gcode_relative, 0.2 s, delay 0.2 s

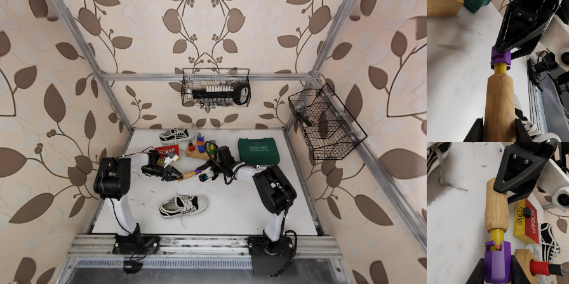R 331 30 112, 12 87 -48, 63 30 71, 27. L 305 129 104, -11 -94 -31, -67 -16 72, 30. Camera -123 -57 912, 63 1 -77, 1 -100 -1

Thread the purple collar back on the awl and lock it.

T1 G91 G1 X-0.4 Y-0.1 Z-0.1 A0.0 B0.0 C0.0 S0.0
T2 G91 G1 X0.0 Y0.0 Z0.0 A0.0 B0.0 C0.0 S0.0
